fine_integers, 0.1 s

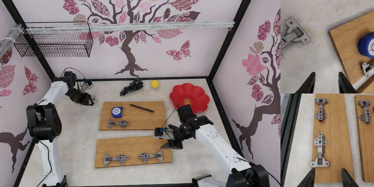R 196 -150 142, 2 64 -77, 100 2 4, 44. L 479 256 91, 16 -41 -90, -45 -84 31, 38. Camera -115 -47 891, 63 -1 -77, -2 -100 -1
19648,-14993,14248,-17973,-18582,-6963,4404,47938,25556,9075,26745,-5927,3558,3800

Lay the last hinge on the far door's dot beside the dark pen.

18877,-16802,14291,-17598,-18559,-6433,4354,49455,26844,9155,25726,-9655,4944,3756
